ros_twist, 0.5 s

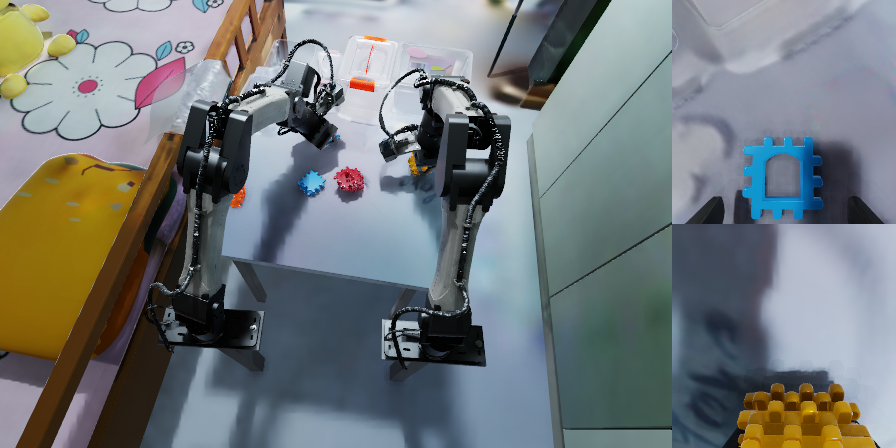R 437 -218 24, 0 0 -100, 98 19 0, 49. L 512 36 34, 38 -38 -85, -69 -73 1, 71. Camera -167 -38 828, 46 3 -89, 6 -100 0

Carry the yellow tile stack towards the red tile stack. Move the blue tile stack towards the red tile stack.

right_twist: {linear: {x: 0.000, y: 0.000, z: 0.000}, angular: {x: 0.00, y: 0.00, z: 0.00}}
right_gripper: {position: 0.038}
left_twist: {linear: {x: 0.018, y: -0.005, z: -0.018}, angular: {x: 0.00, y: 0.00, z: 0.00}}
left_gripper: {position: 0.066}
